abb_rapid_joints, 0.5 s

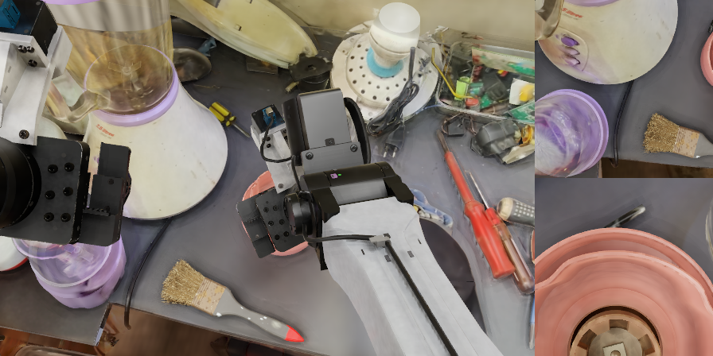R joints 19 100 69 -35 -5 -15, 381 5 83, 36 21 -91, 56 -82 3, 93. L joints 12 78 99 -83 6 12, 281 185 304, 48 1 -88, -1 -100 -2, 95. Camera 123 -1 666, 45 6 -89, 14 -99 0
T_ROB_R: MoveAbsJ [18.8,100.2,69.5,-35.4,-4.6,-15.2], vmax, fine, tool0;
T_ROB_R: g_MoveTo 93.3;
T_ROB_L: MoveAbsJ [12.5,77.6,98.5,-83.0,5.6,11.5], vmax, fine, tool0;
T_ROB_L: g_MoveTo 94.6;

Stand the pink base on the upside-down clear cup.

T_ROB_R: MoveAbsJ [19.2,104.3,71.8,-33.3,-5.8,-13.7], vmax, fine, tool0;
T_ROB_R: g_MoveTo 94.6;
